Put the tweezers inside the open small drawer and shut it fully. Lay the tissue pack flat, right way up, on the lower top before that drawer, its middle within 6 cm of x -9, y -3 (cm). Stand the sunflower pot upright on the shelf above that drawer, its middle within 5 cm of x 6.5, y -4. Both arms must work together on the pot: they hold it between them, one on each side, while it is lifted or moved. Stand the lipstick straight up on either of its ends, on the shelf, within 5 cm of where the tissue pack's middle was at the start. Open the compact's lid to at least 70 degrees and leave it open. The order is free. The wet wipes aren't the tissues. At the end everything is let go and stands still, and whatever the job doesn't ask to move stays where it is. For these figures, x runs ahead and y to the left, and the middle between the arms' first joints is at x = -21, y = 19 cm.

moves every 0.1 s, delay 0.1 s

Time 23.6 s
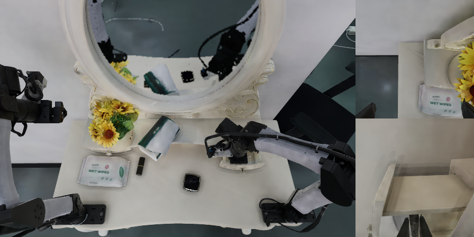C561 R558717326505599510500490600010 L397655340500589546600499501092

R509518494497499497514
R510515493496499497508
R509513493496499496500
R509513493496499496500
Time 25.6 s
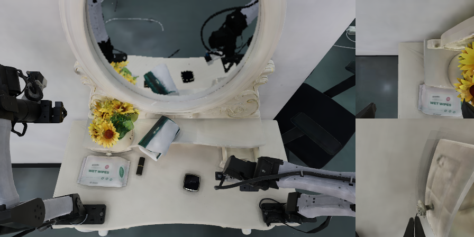C561 R566720303504594534499466594000 L397655340500589546600499501092

R506515501511497502500
R500503518508498503500
R499498528505499502500
R500495536504499501500
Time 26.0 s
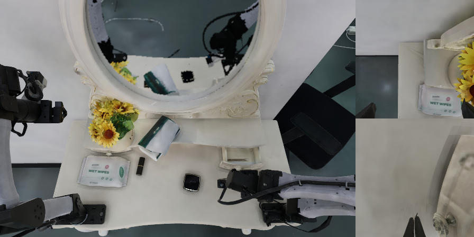C561 R567723307501592540500460592000 L397655340500589546600499501092

R500496537503498500500
R499496538503498499500
R497494539502498500500
R494491538503499501500
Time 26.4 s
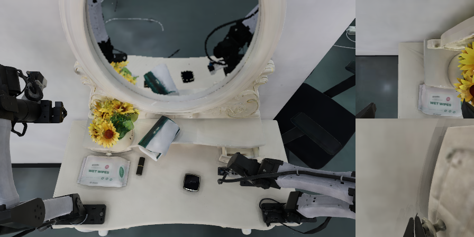C561 R569725318503592540502460592000 L397655340500589546600499501092

R490487537504499503500
R490487532504499503500
R489487528504499503500
R489487524504499503500
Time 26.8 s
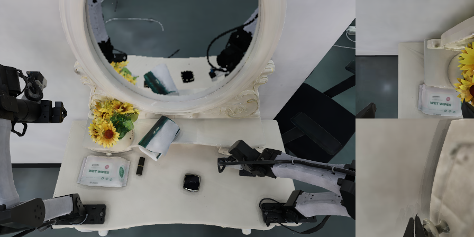C561 R569725326504592540502460592000 L397655340500589546600499501092

R489487522504500504500
R489487518504500504500
R489487514504500504500
R489488512504500504500
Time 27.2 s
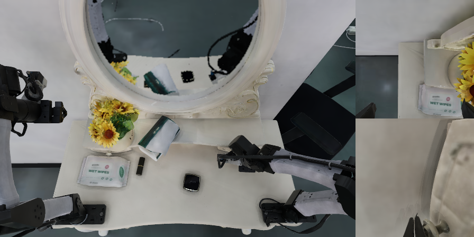C561 R569725329504592540502460592000 L397655340500589546600499501092

R489487512504501504500
R489487512504501504500
R489487511504501505500
R492489509504501504500
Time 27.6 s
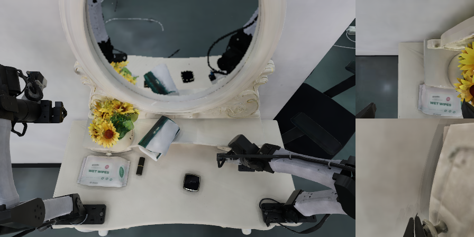C561 R568724330503591540502460591000 L397655340500589546600499501092

R494491508503501503500
R495491508503501502500
R496492508503501502500
R497493508504501502500
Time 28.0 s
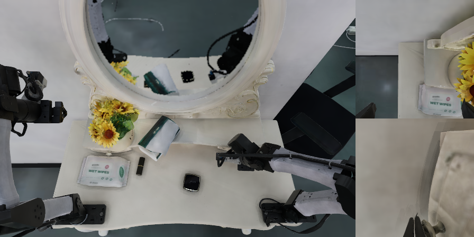C561 R567724330501592539502461592000 L397655340500589546600499501092

R497493508504501501500
R498493507504501501500
R497492501504502502500 L507499501
R497490495504503503500 L515497501501500499500
R496486488503501503514 L531495502503503499500
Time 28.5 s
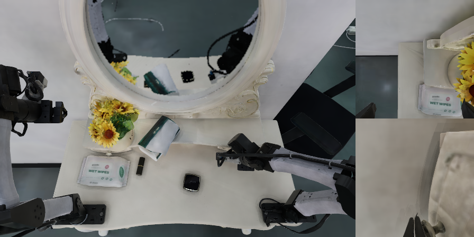C561 R567724329501592540503460592000 L399655340501589546600499499092

R496483481502499502508 L544491502504505499500
R501473479499497500525 L559488503507510499500
R507463478496496498520 L567487504508512498500
R512452486496495498539 L572487505509512498500
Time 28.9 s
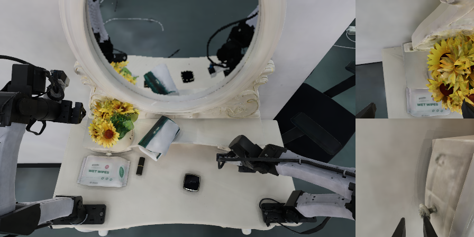C561 R567713325500591541502459591028 L420653342511587548598498482092

R511444495497495499528 L573489506509512498500
R512441509498495499539 L573493509508510498500
R514442518498496498527 L573497511507509498500
R515447524498497498521 L573501510507508498500
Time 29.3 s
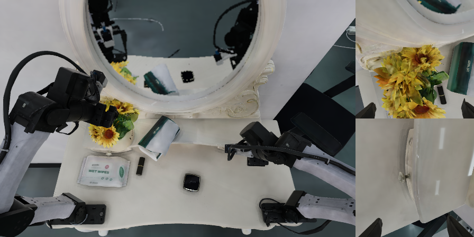C561 R571689330500590544503456590083 L448652342523583551592498461092

R514453526497497498509 L574504509507508498500
R513465522496498498500 L571513508506507499500
R511474518496497498500 L570522507505507499500
R506487509495497499500 L561536506503506500500
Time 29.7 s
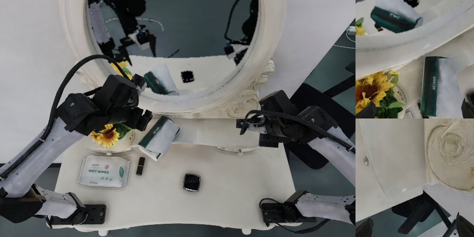C561 R577669342501588548507452587091 L475657344533578553586499448092

R503497503494497499500 L553551505500505502500
R500507496493496499500 L533563506497503505500
R498512493492496499500 L519566508496501505500
R497514490492496499500 L503556508496499504500
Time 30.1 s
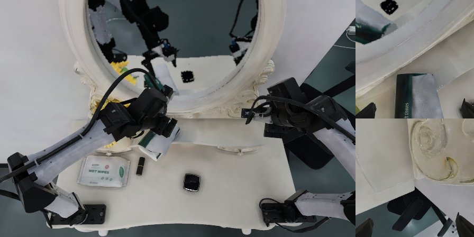C561 R579665345501587550507450587091 L489674346536578551582499443092

R497514490492497499500 L497547507497499503500
R497514490493497499500 L495533505497499502500
R497514491493497499500 L494526505498499502500
R497513493494498499500 L494516505
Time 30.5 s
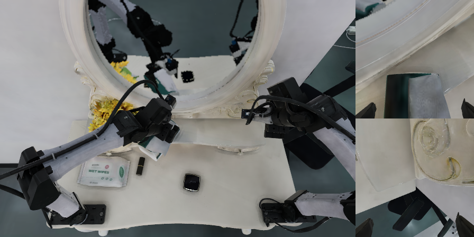C561 R578666344501588548506452588091 L490686347534580549582500443092

R498512494495498499500 L495511504
R499509495496499499500 L497507503
R501508496497500499500 L497506504
R501505498 L497506503
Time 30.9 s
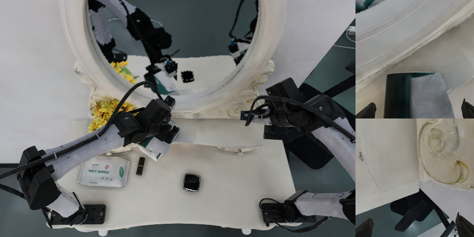C561 R578668343500590544505456590091 L489687347534580549583500444092

R501503499 L497506503
R501502499 L498506502
L499504502
L500503501
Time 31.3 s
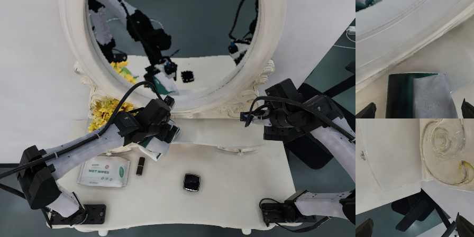C561 R578669343501590543504457590091 L488688348533581549583500444092

hold
hold
hold
L500504498
L500507495
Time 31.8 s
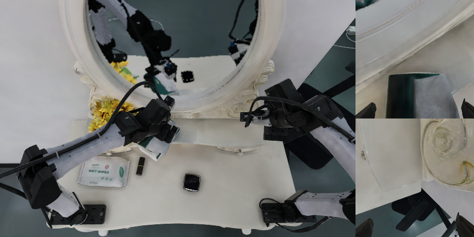C561 R578669343501590543504457590091 L488689348533581549583500444092

L499511495
L499512495
L499512493
L498512490
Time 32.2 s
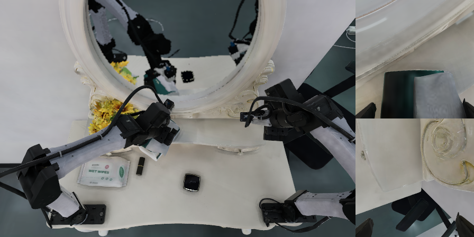C561 R578669343501590543504457590091 L487695347532581549583501444092

L496510487
L493509484
L491507485
L493502487
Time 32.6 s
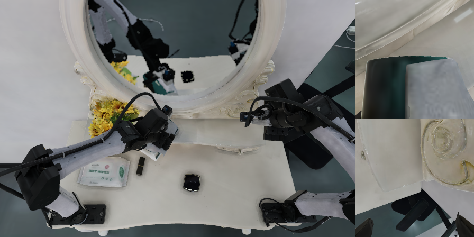C561 R578669343501590543504457590091 L486701344533582547582500443092

L495497491
L496495494
L498493497
L498493497
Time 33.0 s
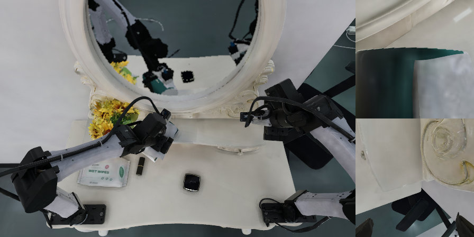C561 R578669343501590543504457590091 L485702343533582547582500443092

L498493497
L498493497
L499493499
L500493500
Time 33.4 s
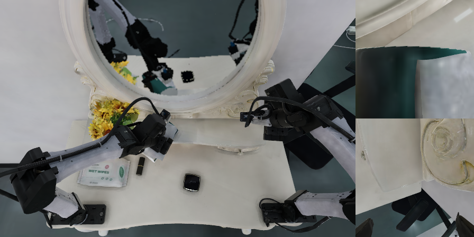C561 R578669343501590543504457590091 L484702342532581548583500444092

L501494500
L501496499
L501498499
L502499499
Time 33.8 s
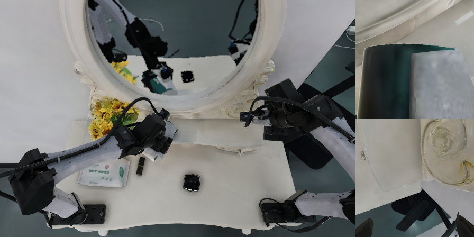C561 R578669343501590543504457590091 L484700343532581550583501445092

hold
hold
hold
L501499500499501500495
L501499500499500499495
